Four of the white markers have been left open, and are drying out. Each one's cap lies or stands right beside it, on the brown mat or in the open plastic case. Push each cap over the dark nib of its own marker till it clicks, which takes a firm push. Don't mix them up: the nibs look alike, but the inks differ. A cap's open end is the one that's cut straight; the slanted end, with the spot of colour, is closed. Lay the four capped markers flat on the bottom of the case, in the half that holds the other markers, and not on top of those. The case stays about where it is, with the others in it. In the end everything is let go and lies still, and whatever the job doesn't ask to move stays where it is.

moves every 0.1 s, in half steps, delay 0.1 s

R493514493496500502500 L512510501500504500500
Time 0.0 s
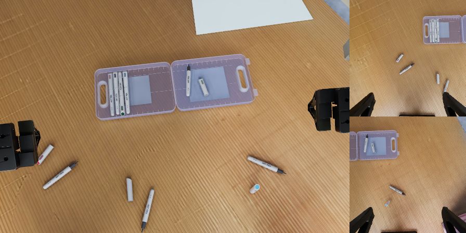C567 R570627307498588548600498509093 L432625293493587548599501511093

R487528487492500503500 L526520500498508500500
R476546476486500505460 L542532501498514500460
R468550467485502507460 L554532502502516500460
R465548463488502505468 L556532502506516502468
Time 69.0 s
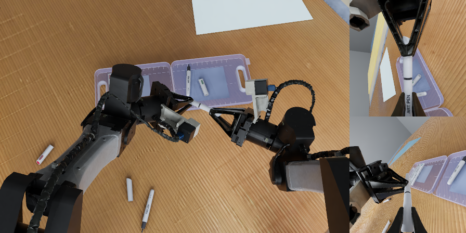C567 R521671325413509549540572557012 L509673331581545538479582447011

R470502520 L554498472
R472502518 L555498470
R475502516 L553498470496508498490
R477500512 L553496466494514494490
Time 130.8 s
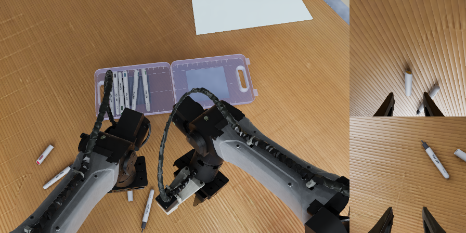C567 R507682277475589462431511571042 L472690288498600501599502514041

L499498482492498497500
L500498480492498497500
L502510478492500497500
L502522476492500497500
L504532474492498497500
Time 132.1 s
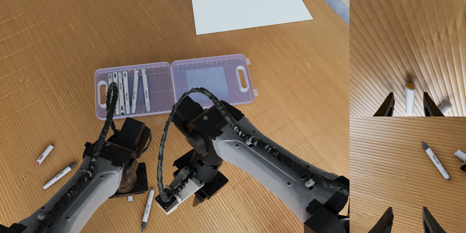C567 R507682277475589462431511571042 L472699287498600500599502515041

L506512480492500497500
L504510478492500497500
L504510480492500497500
L504510478492500497500
L504510478492500497500
L504510478492500497500
L504510480492500497500
L504510478492500497500
L504510478492500497500
L504510478492500497500
L504510480492500497500
L504510478492500497500
L504510478492500497500
L504510478492500497500
L504514472492500497500
L505516466492500497500
L505520462492500497500
L505520462490500497500
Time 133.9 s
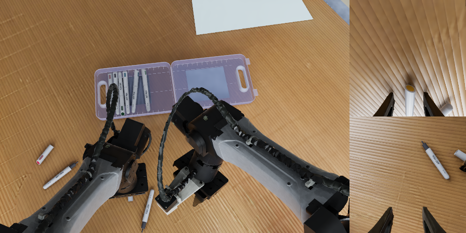C567 R507682277475589462431511571042 L472700287498600502599502515041

L505518462488500499500
L505516468486500499500
L504514474486502499500
L504510478486502499500
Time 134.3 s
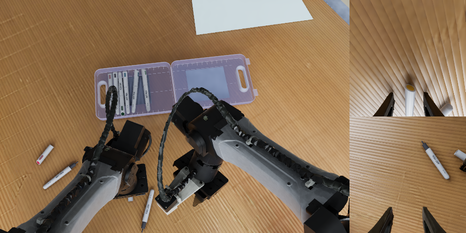C567 R507682277475589462431511571042 L472700287498600503599501516041

L504510480486502499500
L504510480486502497500
L504510480486502497500
L504510480488502497500
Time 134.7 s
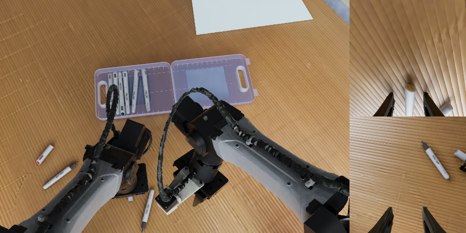C567 R507682277475589462431511571042 L472700287498600502599502516041

L506510478488502497500
L506510480488502497500
L504510480488502497500
L504510480488502497500
L504510480488502497500
L504510480488502497500
L504510480490502497500
L504510480490502497500
L504510480490500497500
L504510480490502497500
L504510480490502497500
L504510480490502497500
L504510480490502497500
L504510480490502497500
L504510480490502497500
L504510480488502497500
L504510480490502497500
L504510480490502497500
L504510480490502497500
L504510480490502497500
L504510480490502497500
L504510480490502497500
L504510480490502497500
L504510480490502497500
L504510480488500497500
L504510480490502497500
L504510480490502497500
L504510480490502497500
L504510480490502497500
L504510480490502497500
L504510480490502497500
L504506480490502497500
L504500480490502497500
L504500480490502497460
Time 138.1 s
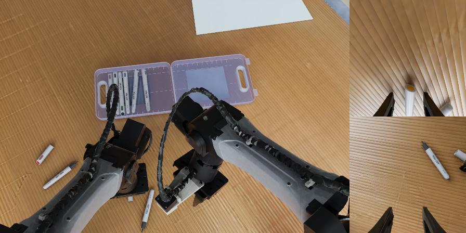C567 R507682277475589462431511571042 L472700287497600501599502516041

L504502480490502497460
L504500480490502497481
L502500480490502497489
L502500480490502497489
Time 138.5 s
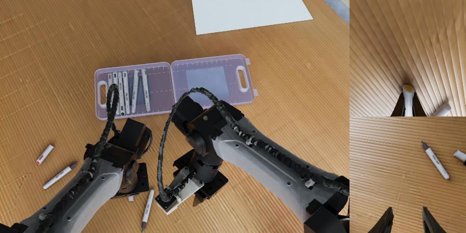C567 R507682277475589462431511571042 L472700287498600502599501516012

L502500480490502497489
L502500480490502499490
L502500480490502499490
L501482482490502499490
L501464482490502497490
L499446484495492492490
L497434488501482486490
R486500501500494502500 L489432489508474481490
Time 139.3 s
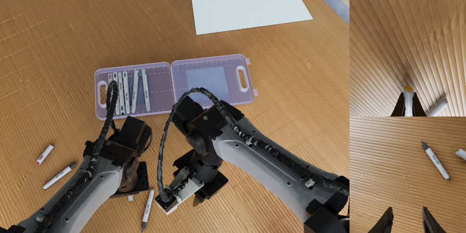C567 R507682277475589462431511571042 L472698287498600500599502516012

R470502500502490504500 L482434497510466477490
R450502500502484506500 L474444502510462475490
R440500501503482508500 L468454503510462473490
R431498505503480510500 L463460505512464473490
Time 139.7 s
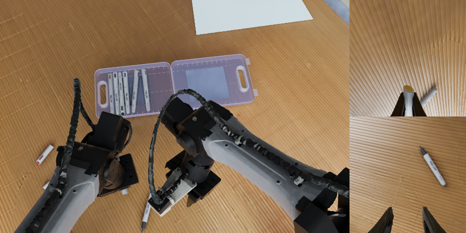C567 R502682277476589461427510567042 L468688289507599511594490533012

R429498504503480512500 L461462507512466473490
R432504501501478514500 L463464513516468475490
R438508497501478514500 L469466516516472475490
R452510496499482512500 L479472510514480479490
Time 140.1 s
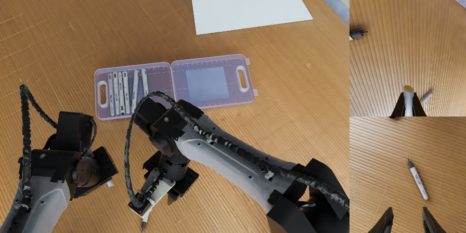C567 R492682278478589460419506559042 L459683292513597520584478550012

R464514495501484512500 L487474509512484481490
R474518496501486512500 L491476507511488483490
R478520496501488512500 L494478506511488485490
R482518497499490510500 L498480502509492487490
